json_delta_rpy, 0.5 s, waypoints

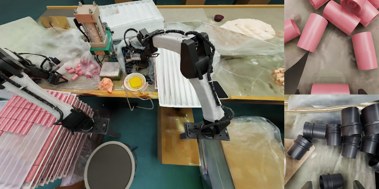R 397 73 28, -3 48 -88, 98 18 7, 47. L 288 564 26, 40 -29 -87, -57 -82 1, 67. Camera -86 1 555, 46 5 -89, 5 -100 -3

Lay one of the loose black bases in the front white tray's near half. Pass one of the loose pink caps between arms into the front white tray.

{"right": {"position": {"x": -3.0, "y": 3.4, "z": -9.5}, "rotation": {"roll": 0.6, "pitch": 0.6, "yaw": 0.9}, "grip": 0.51}, "left": {"position": {"x": -0.3, "y": -2.5, "z": -8.5}, "rotation": {"roll": 0.2, "pitch": -0.3, "yaw": -0.2}, "grip": 0.73}}
